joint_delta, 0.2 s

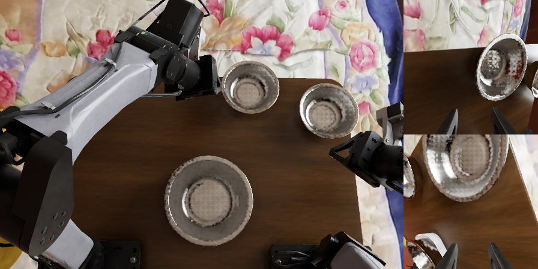R joints -35 72 43 -61 -29 -7, 200 -264 83, 28 41 -87, -39 -78 -49, 38. L joints -27 104 74 -38 20 -31, 343 -2 85, 15 -46 -88, -2 -89 46, 41. Camera 55 4 719, 28 1 -96, 2 -100 -1

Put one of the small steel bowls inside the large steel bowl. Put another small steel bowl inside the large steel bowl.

R478544554568521579507 L494559553483505491505
